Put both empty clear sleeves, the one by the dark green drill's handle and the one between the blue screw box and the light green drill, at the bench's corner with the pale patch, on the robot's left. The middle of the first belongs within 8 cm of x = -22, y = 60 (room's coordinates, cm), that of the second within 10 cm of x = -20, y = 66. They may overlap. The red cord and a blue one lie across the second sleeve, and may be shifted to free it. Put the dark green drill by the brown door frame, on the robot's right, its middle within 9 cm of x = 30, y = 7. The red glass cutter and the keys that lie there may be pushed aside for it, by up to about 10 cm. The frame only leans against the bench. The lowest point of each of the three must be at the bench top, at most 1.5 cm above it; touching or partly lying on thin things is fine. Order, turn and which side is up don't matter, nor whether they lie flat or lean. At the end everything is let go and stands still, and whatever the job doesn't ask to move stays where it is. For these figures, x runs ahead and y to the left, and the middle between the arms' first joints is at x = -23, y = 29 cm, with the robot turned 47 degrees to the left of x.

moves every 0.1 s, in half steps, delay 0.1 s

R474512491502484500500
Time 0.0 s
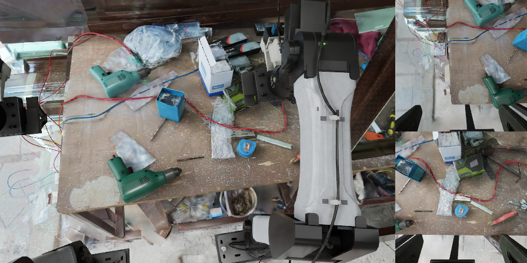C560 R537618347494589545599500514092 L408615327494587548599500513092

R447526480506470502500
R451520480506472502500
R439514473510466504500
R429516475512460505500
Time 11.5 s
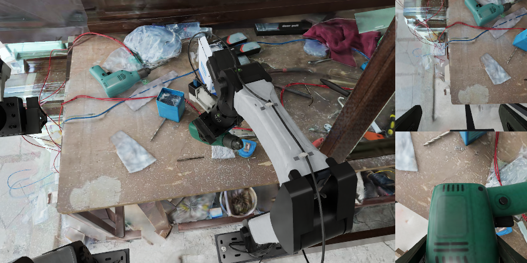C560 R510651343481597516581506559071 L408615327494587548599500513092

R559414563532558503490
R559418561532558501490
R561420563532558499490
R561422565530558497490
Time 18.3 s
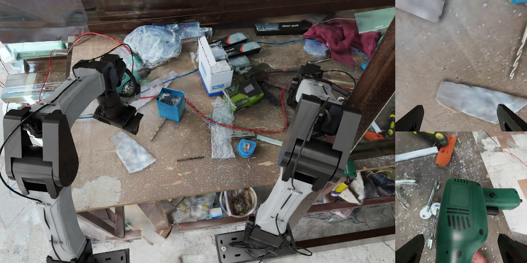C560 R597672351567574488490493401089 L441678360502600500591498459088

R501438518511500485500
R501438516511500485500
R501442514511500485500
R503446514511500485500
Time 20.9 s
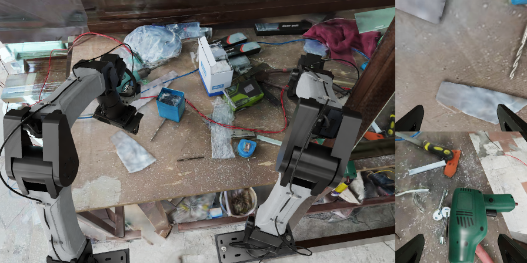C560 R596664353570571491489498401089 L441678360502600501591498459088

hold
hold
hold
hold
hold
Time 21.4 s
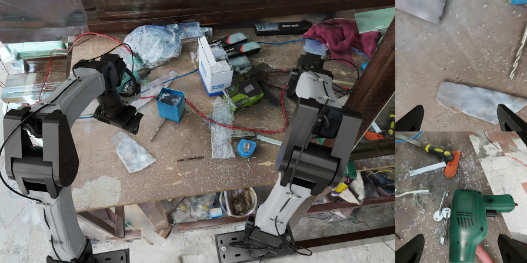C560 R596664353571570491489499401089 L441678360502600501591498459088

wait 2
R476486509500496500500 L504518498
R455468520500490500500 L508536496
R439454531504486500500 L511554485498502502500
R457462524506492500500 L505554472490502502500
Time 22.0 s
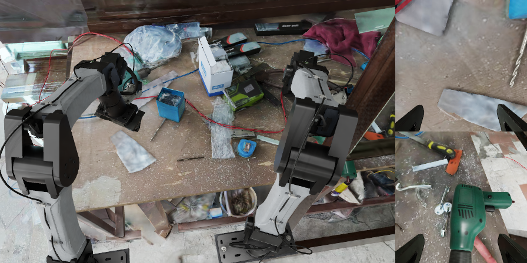C560 R590660355571570493495496400089 L443680363503600506591500458088

R453468520506486500489 L501552470488500503500
R443476519504476502489 L497546476492498502500
R437480519502472502494 L497544476492498502500
R431484515498468504491 L497546470488498503500
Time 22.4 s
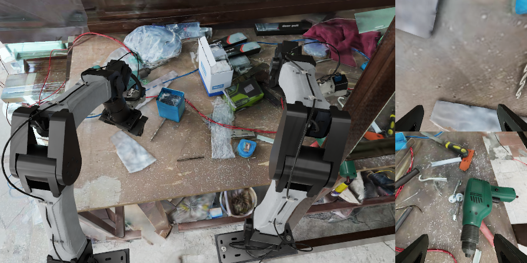C560 R581653360571570505506501400079 L444686362502600505590500457088

R424494511492464506491 L495544468486498503500
R428502507490466506500 L495540468488498503500
R426504507488464507492 L491524466492498500500
R422506507488462507492 L486510465494498500500
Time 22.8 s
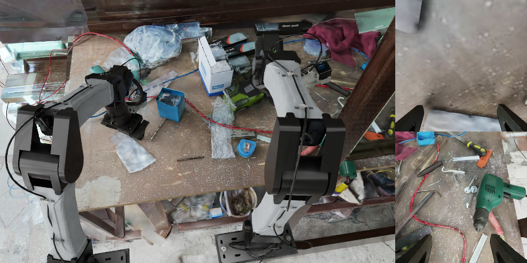C560 R569648365570569518523503403067 L444689361502600503590500457088

R426508505488464507500 L482504463494498500500
R424508507486462507492 L476504451494496500500
R422506509486460507492 L473504443494496500500
R430508509486462507495 L472504445492496502500
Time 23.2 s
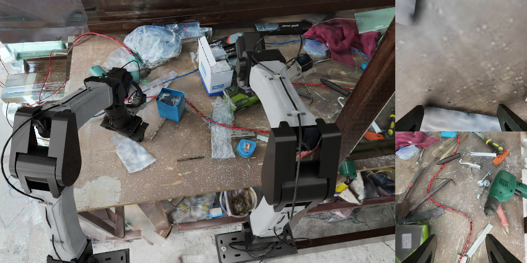C560 R557647367565570529541501409056 L443689358502600504590500457088

R429502515488460505492 L470504445494496502500
R425496521490456504492 L467504443494498500500
R435496521492462504500 L470504445494498500500
R431492527494460502492 L470504447494498500500
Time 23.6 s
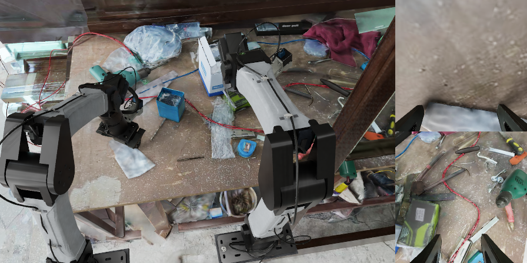C560 R546646370558572538558496419048 L441689353502600504590500457088

R425488531494456502493 L469504443
R437492525494462502500 L474504447
R433496527492458500493 L474504445
R427500531490454498493 L471504443
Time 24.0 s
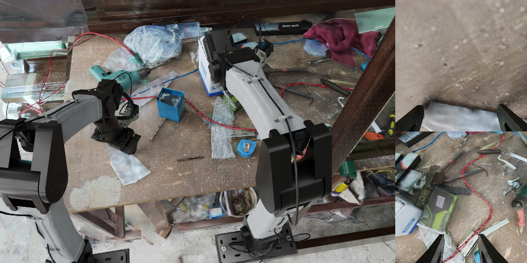C560 R537643374551572547571495430039 L439689348502600504591500458088

R416498540490446496490 L469504433
R414506542488444495493 L467504431
R416518542486442491491 L469504431
R416526542483440487494 L469504433
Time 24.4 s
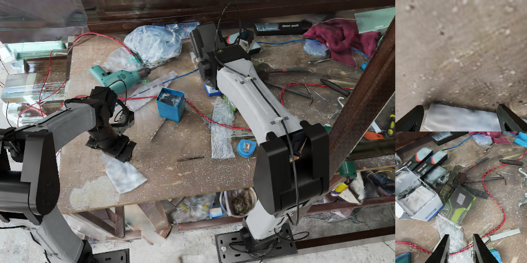C560 R525639380540571559586493450027 L435689341502600503591500458088

R420526542485440485491 L471504433
R422526543487440485494 L471504435
R426526541487442485491 L480474455498500498500
R430528539487444485494 L487444477502500498500
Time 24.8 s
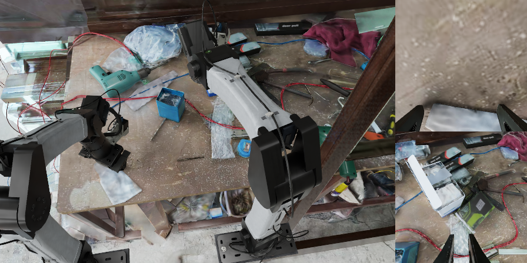C560 R514639386529569566595485474016 L432689334502600502591499458088

R439528531489452486500 L494436492
R441530531491456488500 L486420509510500498500
R439530535492458490495 L476412511510500498500
R438534539492456490495 L468404507508502496500
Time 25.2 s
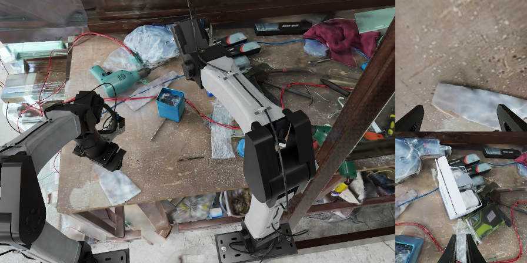C560 R507640391520568570597479493010 L430679333501600501590499457088

R451534528492466492500 L476430507510502496500
R447538534494466492500 L464442504510504496500
R440540547496464494500 L448448492508506496500
R432546557496460492500 L432438493508508496500
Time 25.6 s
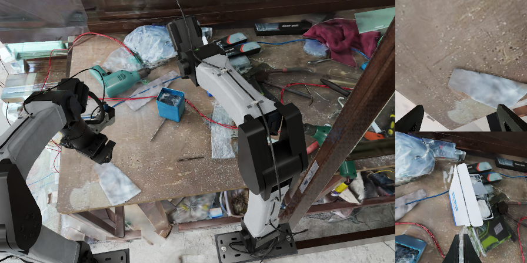C560 R501641396513567573597475506007 L424670333502600501590499457088

R446548538492466492500 L452448498510510496500
R450554544494472494493 L454450498512512493505
R448554556496474498493 L448452492508514494505
R443564569496476498500 L432446491510512494500
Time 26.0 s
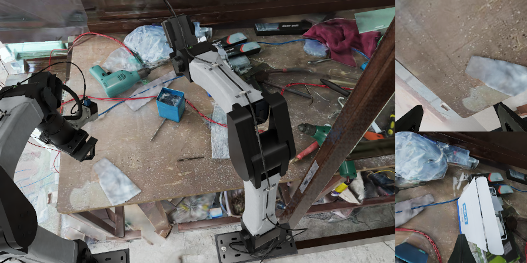C560 R494645404507566575594472516000 L414664333503600503589499455092

R456562550492480498500 L452456496510512494500
R462566550492484498500 L480474495506510494500
R463562560496488500500 L500488494504508494500
R461570570496490502500 L504494494502504494500
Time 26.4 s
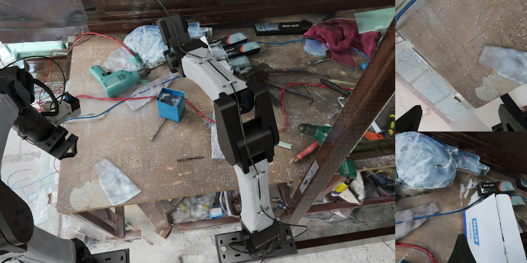C560 R489651413504566575593470521000 L407659334503600506587500451092

R470570551494490502500 L504494494502502494500
R474576549492492502500 L504494494502500494500
R474574555494492502500 L504494494502500494500
R475580563494492502500 L504494494502500494500
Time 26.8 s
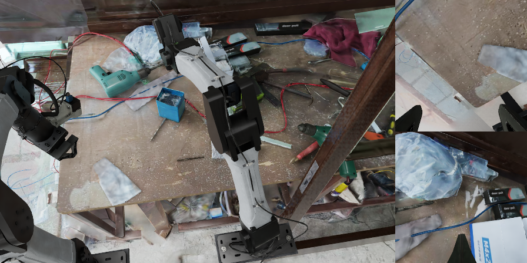C560 R484657422503565575593470522000 L408659334503600506586500449092

R482580547492492500500 L502494494502498494500
R487584531488492501500 L502494494502498494500
R491578520488492501500 L502494494502498494500
R493574520488494503500 L502494494
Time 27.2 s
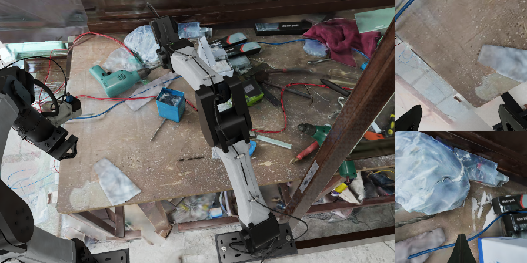C560 R481665428503566575593470523000 L408659334503600506586500449092

R497574516488494503500 L502494494
R499572514488494503500 L502494494
R500566510488494503500 L502494494
R503560512490494502500 L504494496
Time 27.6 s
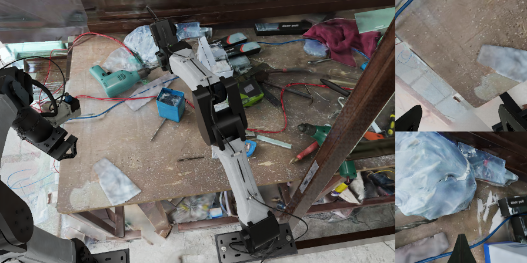C560 R480670430503568574592470524000 L408659333505600506587499450092

R502560510490496502500 L502494498
R505562512490496502500 L502494498
R504564510490496502500 L502494496
R506560508490496502500 L500494498
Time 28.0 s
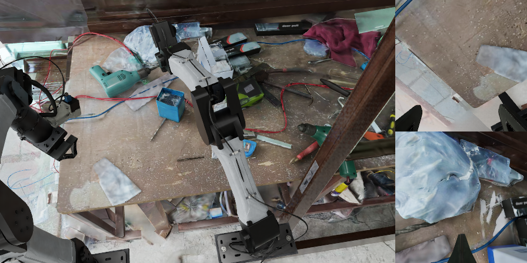C560 R479672431503568573592470525000 L408659333506600506586498450092

R506552506490496502500 L500494496
R506544508490496502500 L500494498
R506542506492496502500 L500494498
R506544506492496504500 L500494498
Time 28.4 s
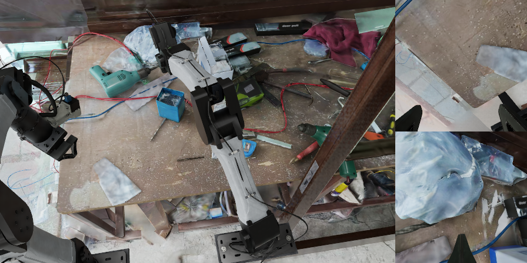C560 R479673431503569573592470525000 L408659333506600506586498450092

R508548504492496502500 L500494498
R508548504492496502500 L500494498
R508548504490496502500 L500494498
R508548504490496502500 L500494498
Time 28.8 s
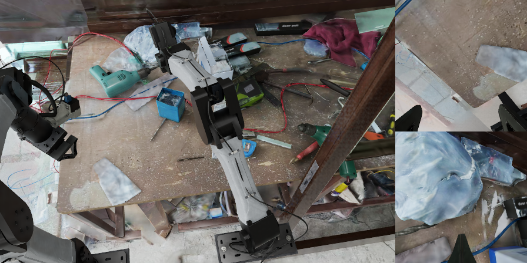C560 R479673431503568573592470525000 L408659333506600506587498450092

R508548504490496502500 L500496498
R508548504490496502500
R506548504492496502500
R506548504492496502500
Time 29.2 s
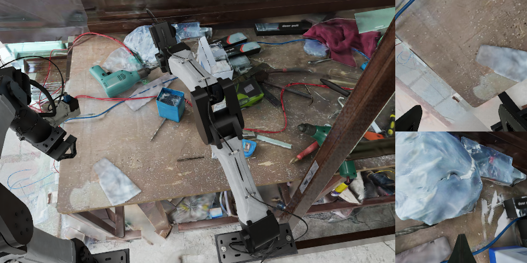C560 R479673431503569573592470525000 L408658333506600507587498450092

R506548504490496502500
R508548504490496502500
R506548504492496502500
R506548504492496502500
R508548504490496502500
R508548504490496502500
R506548504492496502500
R506548504492496502500
R508548504490496502500
R508548504490496502500
R506548504492496502500
R506548504492496502500
R506548504490496502500
R512578501486494505500
R516608499482494505500
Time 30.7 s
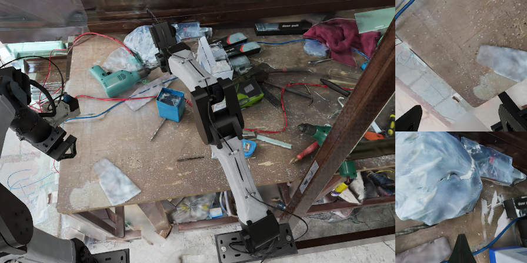C560 R479673431502569573592471525000 L408658333506600507587499450092

R522634495478492505500
R525656487472492503500
R519648483474492501500
R511626485480494501500
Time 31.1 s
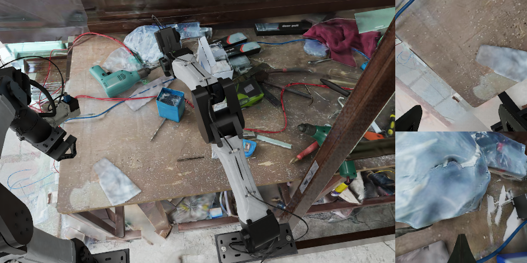C560 R482684432501572569593473527000 L408658333506600507587498450092

R507606482482494501500
R509600478482494501500
R509604474478492501500
R513616467474492499500
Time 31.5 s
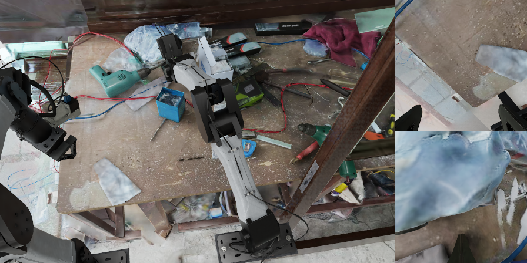C560 R481687432500572570593474527000 L408658333506600507587498450092

R498598460478494499500
R482582453482496499500
R472576445482498495500
R459572440480500493500
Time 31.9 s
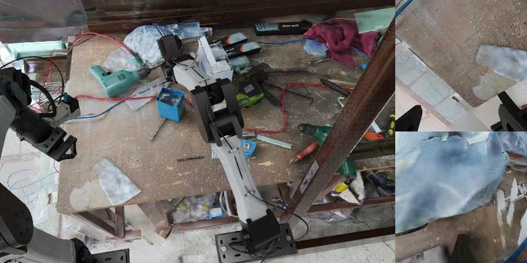C560 R481687432502571571593473524000 L408658333506600507587498450092

R445574434480498491500
R439576437480496491500
R439580439482496491500
R445584440482498491500
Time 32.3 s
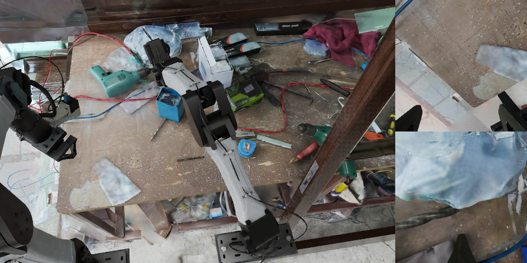C560 R473687425506572569592469525000 L408658333506600507587498450092

R453586444483500489500
R460584446483502489500
R459584444483502489500
R459582444483502489500
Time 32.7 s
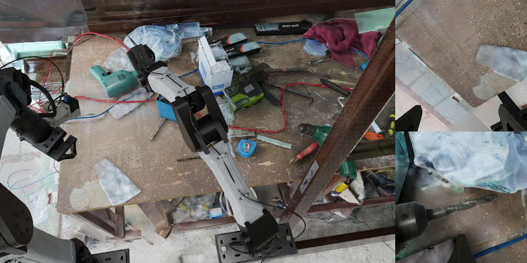C560 R465688419511573568590464524000 L408658333506600507587498450092

R459582442483502489500
R459582442485502489500
R459580444485502489500
R461580442485502487500
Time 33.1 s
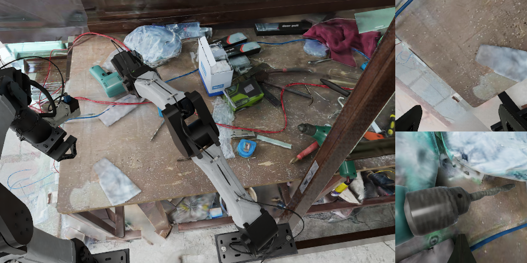C560 R458688412516572567589460522000 L408658333506600507587498450092

R461580442485502489500
R463580442485504489500
R478560465492504492500
R493542488498506496500
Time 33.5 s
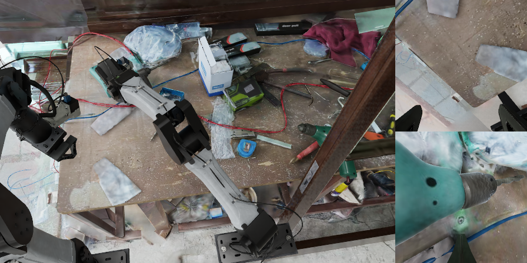C560 R451687406521571567587455521000 L408658333506600507587498450092

R510514498500504496500
R518486501504504496500
R518464501506502494500
R520436501510502496500
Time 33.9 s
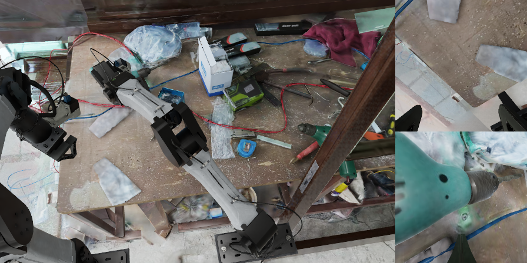C560 R452687405524570567586453518000 L408658333506600507587498450092

R518406503512500497500
R520392501514500497500
R516424499508500496500
R530440491502502500500
